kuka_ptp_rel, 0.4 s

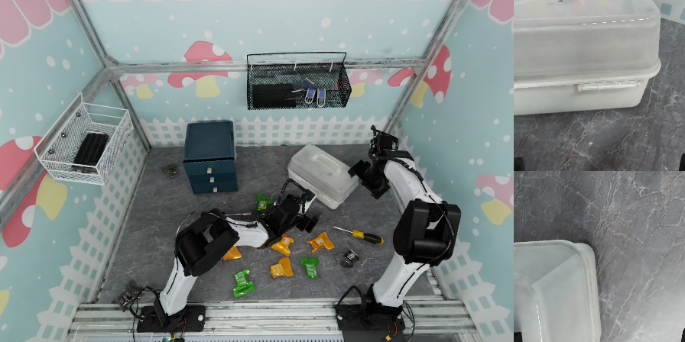R joints -7 105 89 -55 1 44, 418 -360 132, 32 -6 -95, -75 -63 -21, 91. L joints -56 120 66 33 -5 0, 343 -151 92, 62 -70 -36, -76 -65 -2, 92. Camera -119 45 883, 63 0 -78, -1 -100 0

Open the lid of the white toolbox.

R: PTP_REL {A1 -10.91, A2 -0.78, A3 -7.69, A4 6.09, A5 -28.08, A6 -28.74}
R: GRIP(91.6)
L: PTP_REL {A1 0.27, A2 0.00, A3 0.04, A4 -0.06, A5 0.56, A6 0.33}
L: GRIP(92.2)
